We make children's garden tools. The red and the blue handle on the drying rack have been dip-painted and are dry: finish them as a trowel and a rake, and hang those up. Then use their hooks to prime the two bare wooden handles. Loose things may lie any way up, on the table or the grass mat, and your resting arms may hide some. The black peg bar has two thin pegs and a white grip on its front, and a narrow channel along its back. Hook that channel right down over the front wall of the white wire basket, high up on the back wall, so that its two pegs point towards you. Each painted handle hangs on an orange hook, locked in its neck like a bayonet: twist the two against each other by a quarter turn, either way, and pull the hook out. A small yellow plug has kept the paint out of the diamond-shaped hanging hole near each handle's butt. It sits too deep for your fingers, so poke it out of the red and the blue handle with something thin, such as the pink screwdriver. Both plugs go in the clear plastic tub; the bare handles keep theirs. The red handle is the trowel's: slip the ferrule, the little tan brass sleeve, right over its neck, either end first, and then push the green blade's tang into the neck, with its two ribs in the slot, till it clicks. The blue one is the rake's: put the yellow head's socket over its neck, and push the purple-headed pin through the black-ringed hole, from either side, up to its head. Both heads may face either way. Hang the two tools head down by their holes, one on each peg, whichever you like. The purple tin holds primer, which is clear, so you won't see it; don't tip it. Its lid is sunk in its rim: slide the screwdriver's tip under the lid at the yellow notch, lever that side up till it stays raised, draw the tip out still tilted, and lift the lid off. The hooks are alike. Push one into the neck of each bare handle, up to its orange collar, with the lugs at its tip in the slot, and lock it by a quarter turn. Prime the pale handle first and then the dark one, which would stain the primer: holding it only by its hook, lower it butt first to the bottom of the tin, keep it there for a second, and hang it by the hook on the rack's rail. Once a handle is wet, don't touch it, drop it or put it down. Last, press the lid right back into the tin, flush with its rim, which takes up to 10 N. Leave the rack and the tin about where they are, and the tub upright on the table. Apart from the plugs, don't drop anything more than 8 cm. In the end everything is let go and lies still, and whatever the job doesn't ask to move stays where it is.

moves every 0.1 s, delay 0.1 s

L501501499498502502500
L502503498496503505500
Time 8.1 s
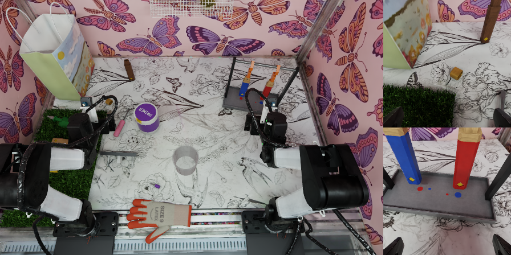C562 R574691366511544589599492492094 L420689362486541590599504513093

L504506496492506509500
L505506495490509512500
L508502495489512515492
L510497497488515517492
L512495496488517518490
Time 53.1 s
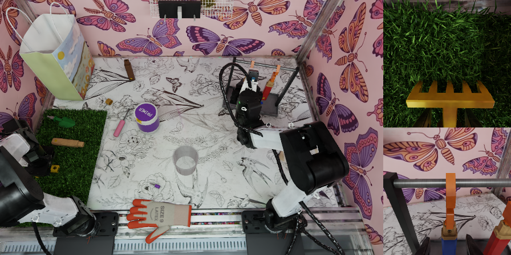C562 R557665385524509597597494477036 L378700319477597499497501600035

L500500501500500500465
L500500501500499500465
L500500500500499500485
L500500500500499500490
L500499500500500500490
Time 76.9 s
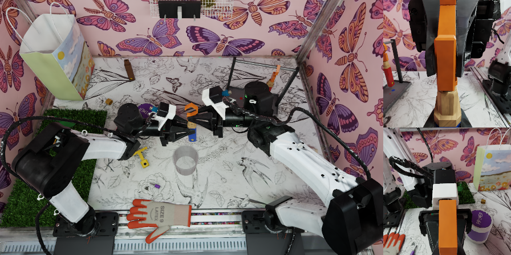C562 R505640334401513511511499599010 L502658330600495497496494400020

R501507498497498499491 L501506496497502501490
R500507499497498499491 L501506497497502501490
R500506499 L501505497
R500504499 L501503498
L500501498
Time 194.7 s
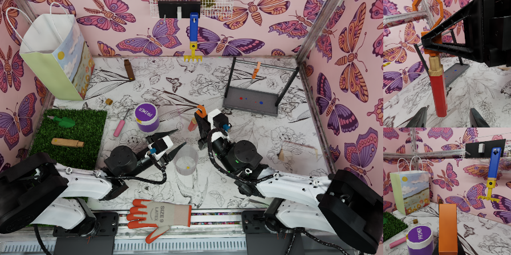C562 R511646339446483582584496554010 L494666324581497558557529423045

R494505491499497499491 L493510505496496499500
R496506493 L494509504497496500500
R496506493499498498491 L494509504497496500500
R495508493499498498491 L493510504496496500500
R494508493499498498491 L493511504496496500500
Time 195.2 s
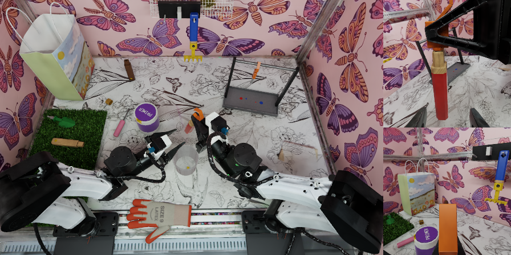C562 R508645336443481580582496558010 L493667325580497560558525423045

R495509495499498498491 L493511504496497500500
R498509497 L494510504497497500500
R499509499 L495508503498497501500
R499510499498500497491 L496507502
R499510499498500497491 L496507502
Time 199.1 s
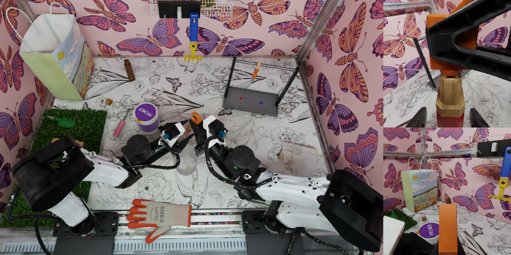C562 R507647334441483579581495559010 L503668334580500561559522422045

hold
hold
hold
L500499500500501499460
L500499500500501500460
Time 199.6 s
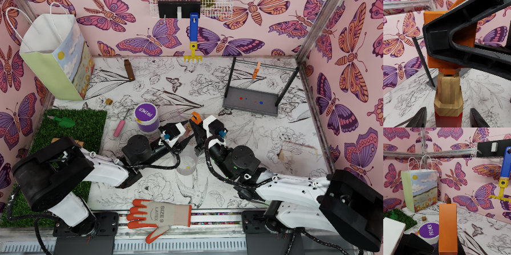C562 R507647334441483579581495559010 L503668333580500560559521422025

L500499500500500500475
L501499500501500500481
L500499500501500500481
L500499501501500500481
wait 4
R500500500501498499491 L500499500500503500490
R501499501501496499491 L499499501500505501490
R499500499502489497491 L500499499499511502490
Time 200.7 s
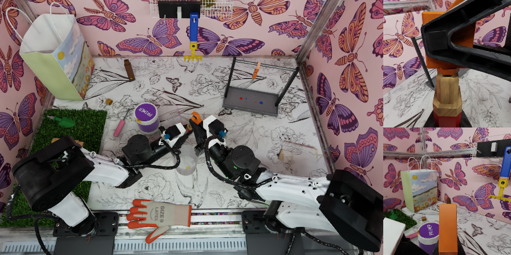C562 R507647334441483579580495559010 L503668334581500559557521421020

R498500498503484496491 L501500498498516503490
R498500495503480496491 L501500496497519504490
R497500493504478495491 L501500494497521505490
R496499491504477495491 L500499493497522505490
R496498490504476495491 L499498492497523505490
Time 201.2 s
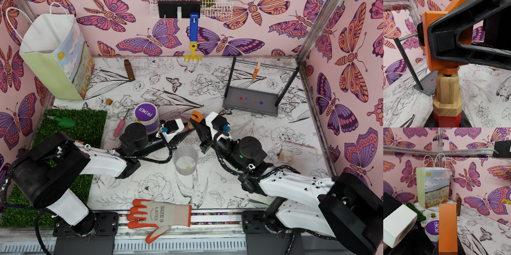C562 R508648336425485564566489574010 L502669335591506540538521410020

R495497490504475496491 L499497492497523504490
R494497490504475495491 L498496493497522504490
R494499491504475495491 L497499493496522505490
R495501490504475494491 L497501492496523505490
R495503490504475494491 L497503492496523505490
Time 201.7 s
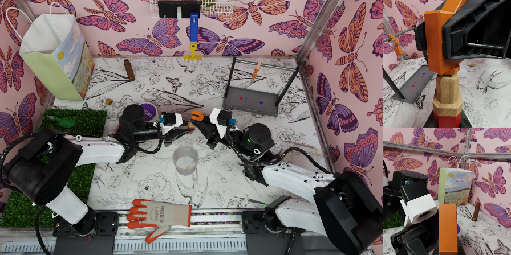C562 R508646336410486541543483589010 L502667336598511514512519403020

R495504489503475494491 L498504491496523505490
R496504489503479495491 L497504490496519504490
R496504488502482495491 L497504490496516504490
R497504489501487496491 L497504490497511502490
R497504492501491497491 L498504492497507502490
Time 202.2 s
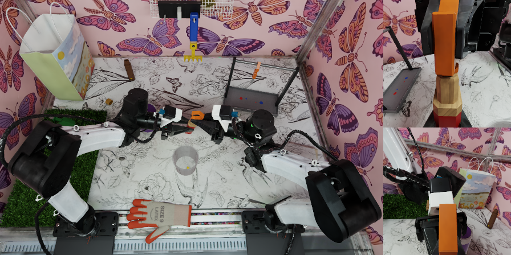C562 R508646335403489522524478595010 L501666336598516493490517402020

R497504494500494498491 L498504494498503501490
R498503497499496498491 L498504497
R498502498500497499491 L498502499
R498502499 L498502499
R498502499 L498502499
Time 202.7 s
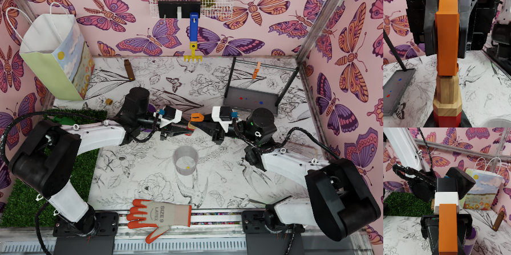C562 R507646334402490518520478595010 L501667335598516490487516402020

hold
hold
R500500500500500500508 L499504500498500501508
R500498500 L498507501497499502500
L499506501498499502500
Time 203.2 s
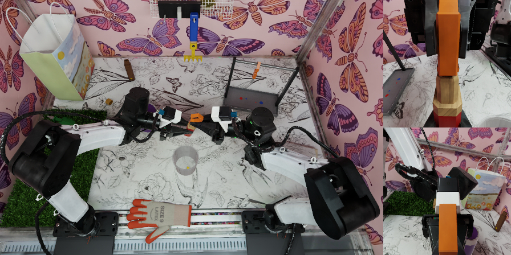C562 R507647334402491516518478596010 L500667335598516489487515402020

R500496500 L498508502497498503500
R499494500502501500500 L498510503496497503500
R500493499504501501500 L498509503497497503500
R500492499506501502500 L498508503497497502500
R501491499505501502500 L498507503498497502500
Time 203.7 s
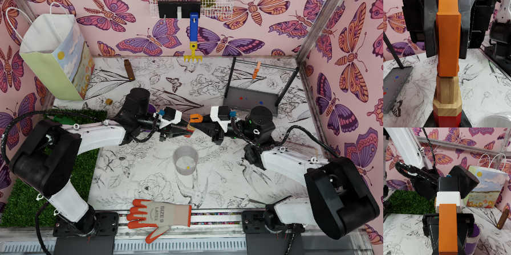C562 R507648334402492516517479596010 L500668335598517489487513402020

R502490500503501502500 L498507503498497502500
R502490500503501502500 L498507503498497502500
R501490500503501502500 L498507503498497502500
R501490499503501502500 L498507503498497502500
R501490499503501502500 L498507503498498502500
R501490500504501502500 L499507502498498502500
R501490500504501502500 L499506502498498502500
R501491499503501502500 L499504501
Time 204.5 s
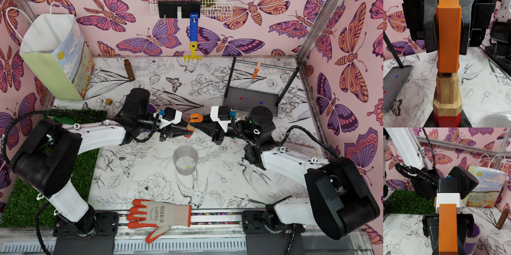C562 R507647334402492516518479596010 L500669335598518489487513402020

R501492500503501502500 L499504501
R501493500503500502500 L499504501
R500495500 L499503500
R500495500 L499503500
R500496499 L499503500
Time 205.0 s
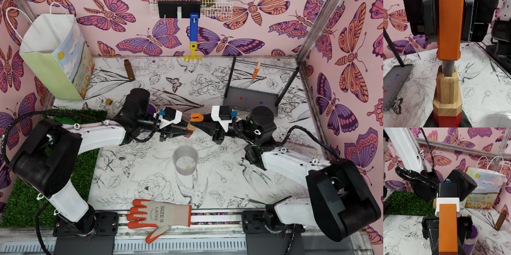C562 R507646334402491517519478596010 L500669335598518490488513402020

R500497500 L499502499
R500497500 L500502499
R500497499 L500502499
R499498499
hold
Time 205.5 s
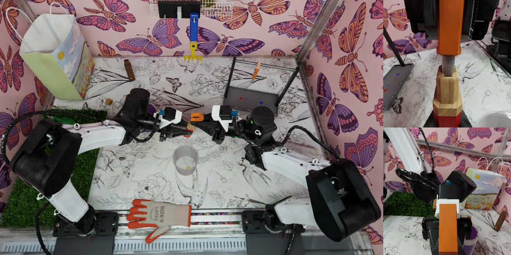C562 R507646334402490517519478596010 L500669335598518491488513402020

hold
R500494499500500500500
R501490498 L500500499
R501488497 L501499499500501499500
R500486496501500499500 L501498499
R501488496501500500500 L501497498
R501490497 L502496498
R501498499497500499500 L504492497503503498500
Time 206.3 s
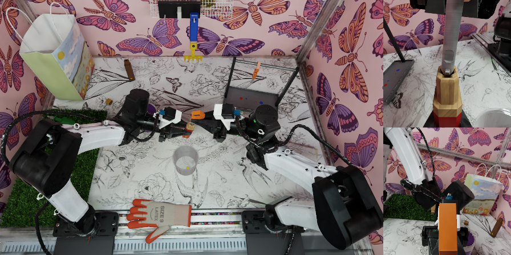C562 R508638333402486515519470594010 L499672336597522493491508401020

R501509501491501497500 L505485497505505495500
R501513503488501495500 L506483496507506494500
R501512503487502495500 L506481496507506494500
R501512503486502494500 L507480496508506493500
R500515503485502494500 L507478495509507493500
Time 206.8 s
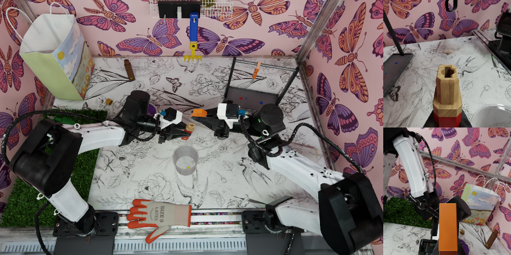C562 R508633331402484513518466592010 L499673336597523494492506400020

R501517504484502493500 L507476496509507492500
R500518505484502493500 L507475496509507492500
R501517505484502494500 L507475496509507492500
R500516504485502494500 L506476495509507492500
R500519505485502494500 L506476495509507493500
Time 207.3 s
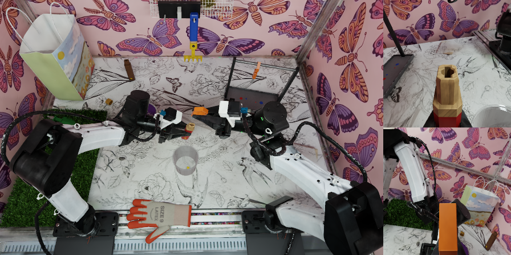C562 R508630330402484513518467593010 L499673336597523494492507401020

R500520505485502494500 L506477495508507493500
R500523506485502494500 L506477495508507493500
R499524506485502494500 L506477495508507493500
R499523506486502494500 L506478496508506493500
R499523506486502494500 L504482498507504495500
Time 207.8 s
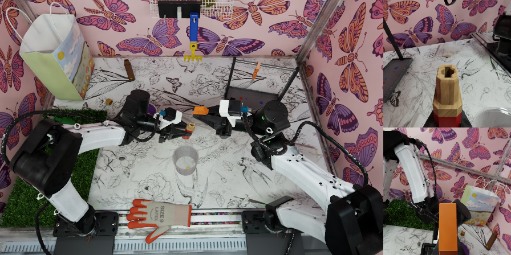C562 R509629330402485513518468593010 L500670335598519491489510401020

R500521506487502495500 L502488499505503497500
R500518505489502496500 L501493500503501498500
R500515504491502497500 L500495500
R500512503493501497500
R500510502495501498500
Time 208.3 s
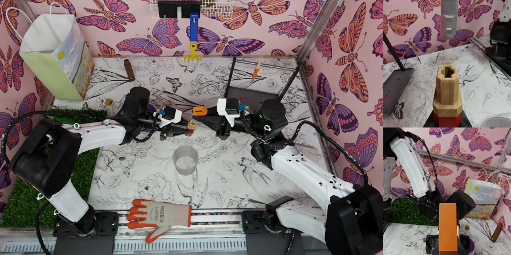C562 R508633331402489515518476595010 L501667335598516489486516402020

R500507501497500499500 L499502500
R500504500 L499503500
R500503500 L499504500
L499504500
L499504500
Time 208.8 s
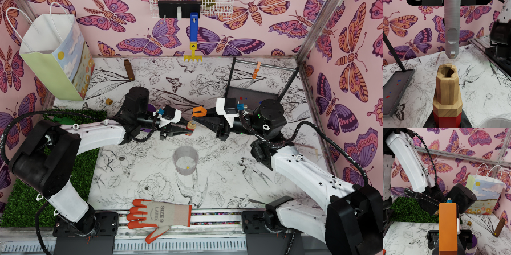C562 R508634331402491516518479596010 L500667335598516489486516402020

L500504500
L500503500
L499503500
L500503500
L500503500
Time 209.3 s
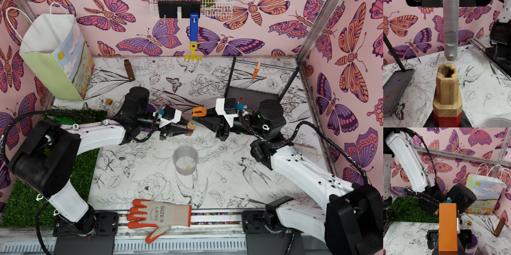C562 R508635331402491516518478596010 L500667335598516489486516402020

hold
hold
R502500503500503500490
R505500507500505500491
R509500514500509500491
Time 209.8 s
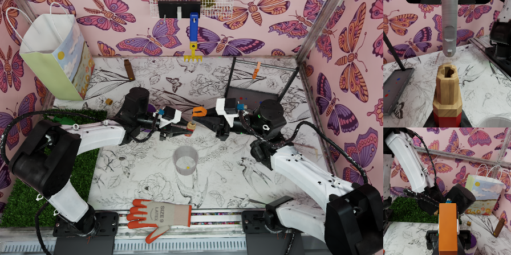C562 R509635332402491517519478596010 L500667335598516489487515402020

R512499519500512501491
R516500525500516501491
R520501529500519501491
R526501534500523502491
R529502537499525502491
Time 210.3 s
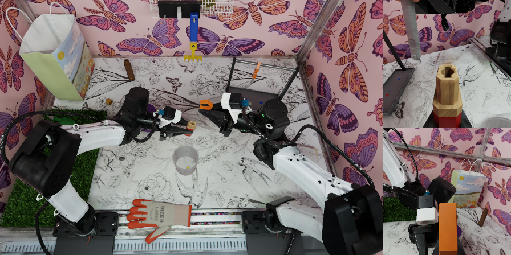C562 R515637341407491535536481591010 L500667335598516490487515402020

R522499526500519502491
R523499526500520502491
R526501528500521502491
R532504533499525502491
R534505536498527502491
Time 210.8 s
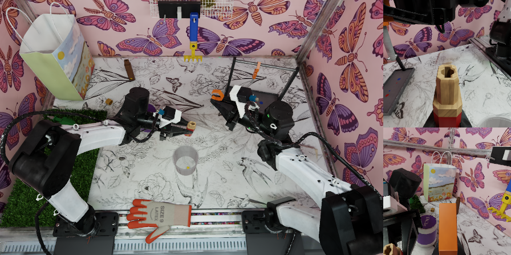C562 R525640351419492558559484579010 L500667335598516489487515402020

R524503526499520502491
R526505526498520502491
R529508528498521502491
R524504522499517501491
R526506524498519501491
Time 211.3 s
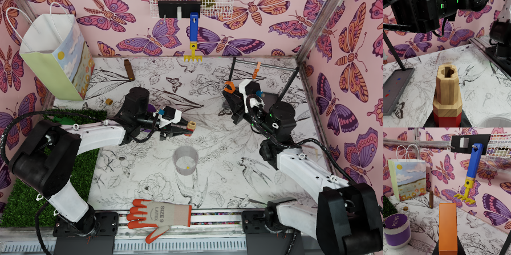C562 R535645360436495577577488563010 L500667335598516489487515402020

R529506525498521502491
R524505521498517502491
R528507523498519502491
R531506524498521501491
R526503519499517501491
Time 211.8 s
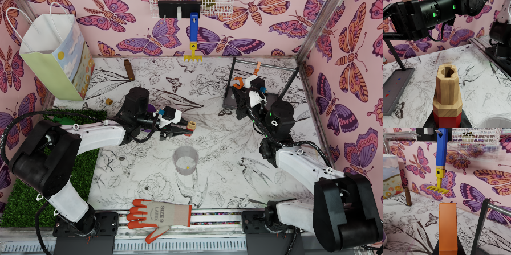C562 R543649367454499589589492546010 L500667335598516489487515402020

R529504521499519501491
R532503523499521502491
R538505527499525502491
R541504529499527502491
R540498529501527502491
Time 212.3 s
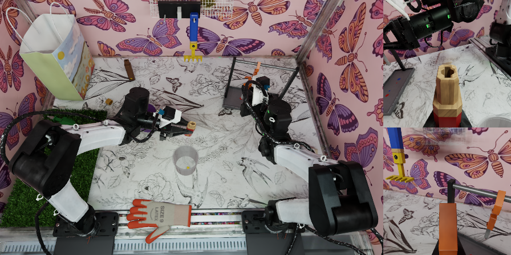C562 R554658374478508597597495523010 L500667335598516489487515402020

R537493528502525502491
R528488521504518501491
R524488518504515501491
R521488517504513501491
R517488516504511501491
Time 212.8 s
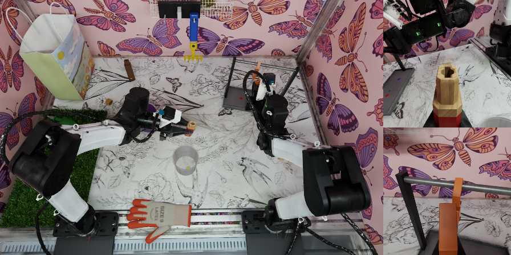C562 R564662380500511599600495501010 L500667335598516489487515402020

R512487517504508501491
R509485516505506501491
R506484516505504501491
R505485515505503500491
R503485513505502500491
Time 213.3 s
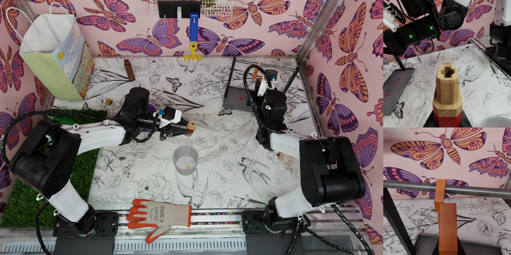C562 R567663384506512599600496494010 L500667335598516489487515402020

R503484513505502500491
R503483514505502500491
R503482513505502500491
R503484510505501500491
R502486507504501500491
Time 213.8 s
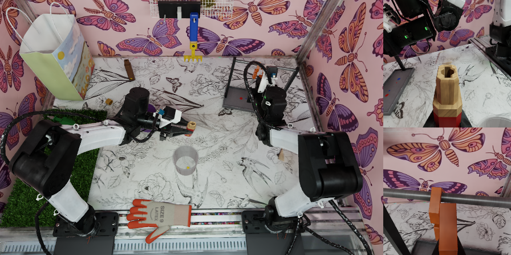C562 R568662387507511599600496493010 L500667335598516489487515402020

R501487506504501500491
R500487506504501500491
R500487506504501500491
R500488505504501500491
R500491503503500500491
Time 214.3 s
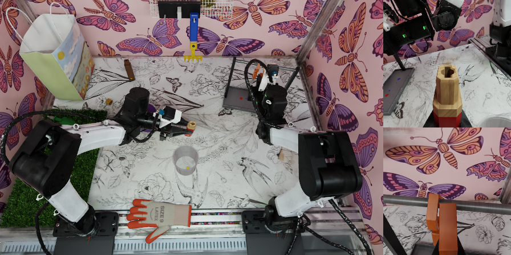C562 R569660388508509599600496492010 L500667335598516489487515402020

R500495501
hold
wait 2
R504500501500501500491
R509500503500502500491
R517500505500504500491
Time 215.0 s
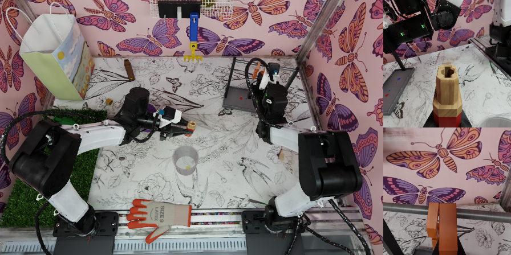C562 R569659389509508599600496491010 L500667335598516489487515402020

R524500506500505500491
R526501506500506500491
R526501506500506500491
R523501506500505500491
R522501505500504500491
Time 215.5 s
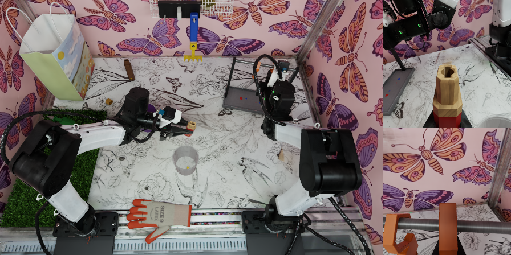C562 R578659391517507598599496484010 L500667335598516489487515402020

R521499505500504500491
R519499505500504500491
R511499504
R506504502
R504506502501500499491
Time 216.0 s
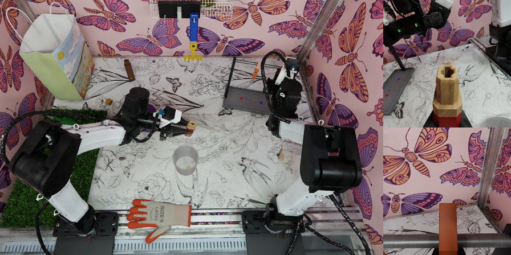C562 R586659392522507597597497478010 L500667335598516489487515402020

R502509501
R500511500
R499510498
R499511496
R498515495498499500491
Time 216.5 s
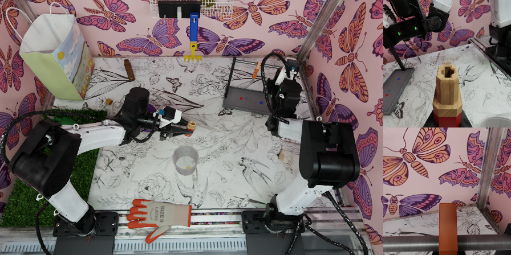C562 R586660394523504597597497477010 L500667335598516489487515402020

R498519494496499500491
R498518494495499500491
R498516494496499500491
R498514495496499500491
R499514495496499500491
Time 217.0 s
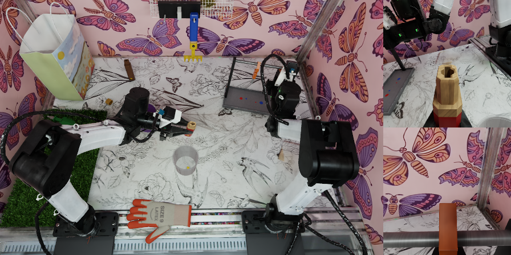C562 R586661393523504597597497477010 L500667335598516489487515402020

R499514495496499500491
R499514495496499500491
R499512496497499500491
R499508498
R499504499
hold
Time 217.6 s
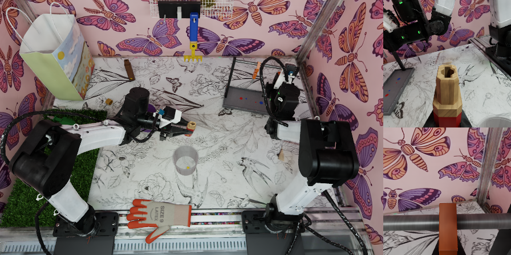C562 R586665392523508597597496477010 L500667335598516489487515402020

hold
hold
R499499500500500500528
R500499500500500500528
R500499500500500500522
hold
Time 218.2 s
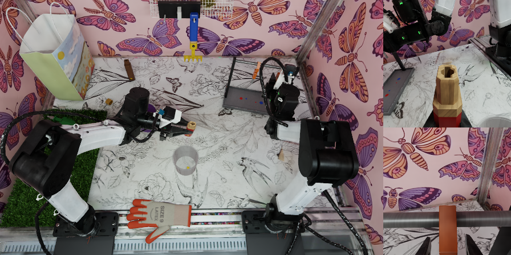C562 R586665392523508597597496478036 L500667335598516489487515402020

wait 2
R498499496 L500503503499498503490
R497499492 L500506506497497505490
R496498483 L499513510495494510490
R496493475 L499515515494491514490
R496486473 L499516519493489518490
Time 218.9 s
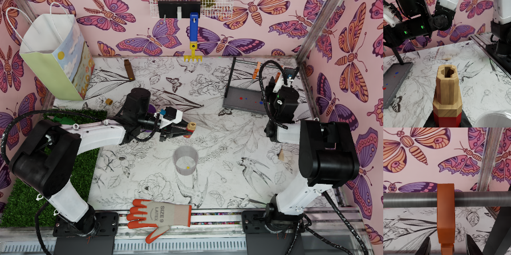C562 R586668388523511597597496478036 L500670336597523492490510401020

R494484474503500500500 L498518520492488521490
R494487481503500500500 L496520518491488523490
R495491487 L494523516490488525490
R497495493 L493525513490489526490
R499496496 L492524511489489526490
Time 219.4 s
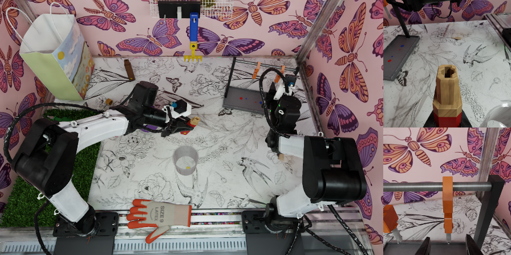C562 R584665381521509597598496479036 L501674342589546502502500400020

R500495498 L490523508489489526490
R500495498 L488522507489489526490
R500495498 L487522506489489527490
R500494498 L487521506489489527490
R501495498 L485520505489488527490
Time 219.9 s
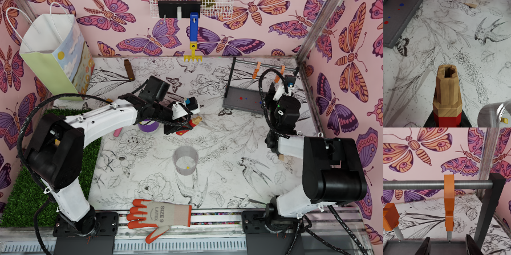C562 R583664380521508597598496479036 L501679345571570505514493401020

R501497499 L484520503489487527490
L483519502489487527490
L483518502490487527490
L482518501490486527490
L480517500491486527490
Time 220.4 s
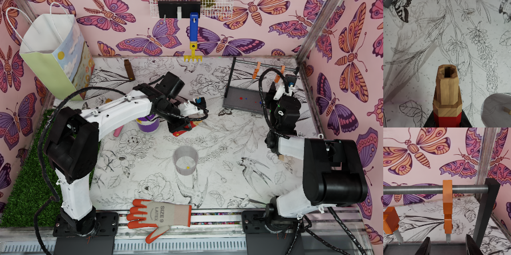C562 R584663380523507597597496478036 L500685348546588505529490405020

L480516499491485527490
L479515498492485527490
L480515498493486527490
L480514497494486526490
L482513496495487524490
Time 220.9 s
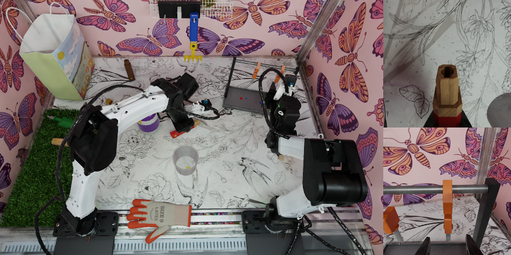C562 R584663380523507597597496478036 L500691349520598504544495411020

L483512496496488522490
L489513498498491516490
L493515501500493511490
L493511501500495508490
L492510500500496506490
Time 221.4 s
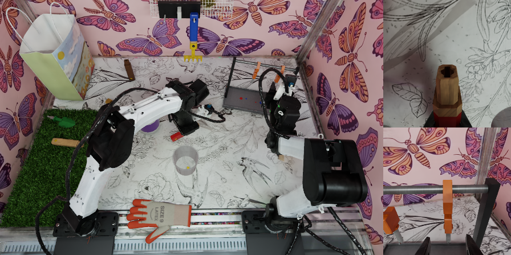C562 R584663380523507597597496478036 L501696349505600503552500415020

L492509500500497505490
L493510499499498504490
L491512497498498505490
L491511496498499505490
L491511496498499505490
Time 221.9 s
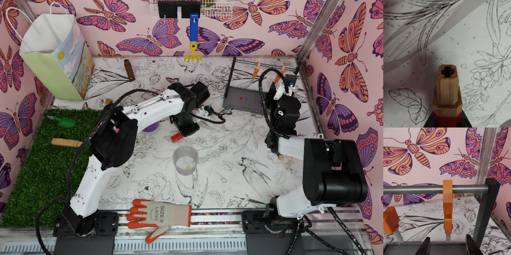C562 R584663380523507597597496478036 L500700349503600503553501415020

L491511496499499504490
L492510497499499504490
L491510496498499505490
L492508497498499504490
L492506497499499504490
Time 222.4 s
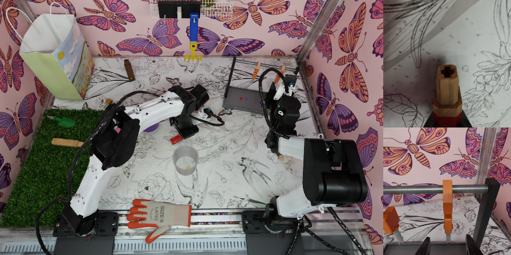C562 R584663380523507597597496478036 L500703349502600502553501415020

L492505497499499504490
L492504496499499504490
L492504497499499504490
L492504497499499504490
L492504497499499504490
L492504497498499504490
L492504497498499504490
L493504496498499503490
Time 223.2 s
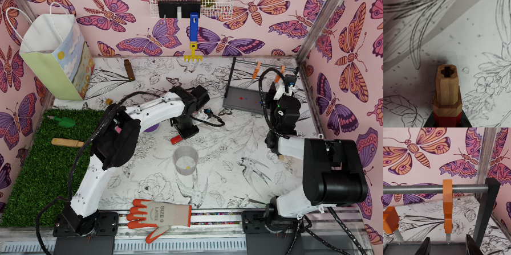C562 R584663380523507597597496478036 L500703349502600503553502415020

L494504495498499503490
L494504496498500503490
L494503495498500503490
L495503496498500502490
L496503496
